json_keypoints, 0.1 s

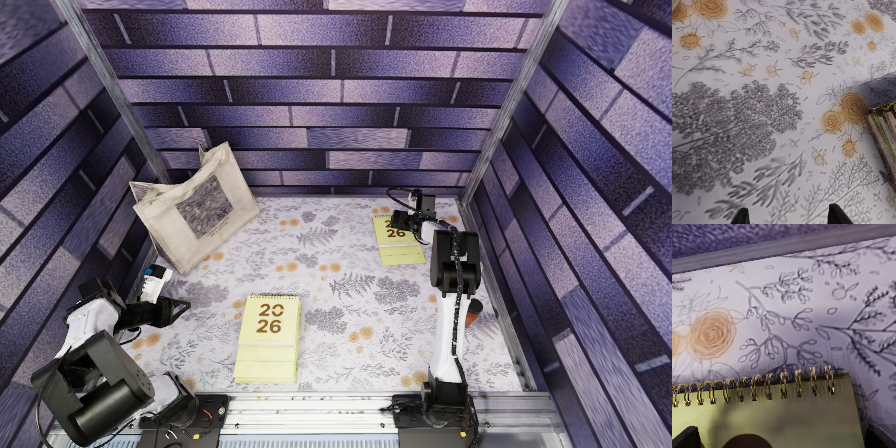R 607 -319 23, 71 14 -69, -2 -98 -22, 85. L 234 360 103, 54 -44 -72, -31 -90 31, 42. Camera -124 -55 882, 64 -1 -77, 0 -100 1
{"right": {"points": [521.1, -335.7, 105.5, 607.6, -267.5, 34.5, 606.0, -370.4, 11.8]}, "left": {"points": [168.9, 412.4, 189.0, 224.4, 331.8, 112.8, 243.7, 387.9, 93.2]}}

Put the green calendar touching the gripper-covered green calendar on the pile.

{"right": {"points": [517.0, -295.9, 101.4, 594.5, -217.8, 30.0, 602.1, -320.3, 4.7]}, "left": {"points": [168.9, 412.4, 189.0, 224.4, 331.9, 112.8, 243.7, 387.9, 93.2]}}
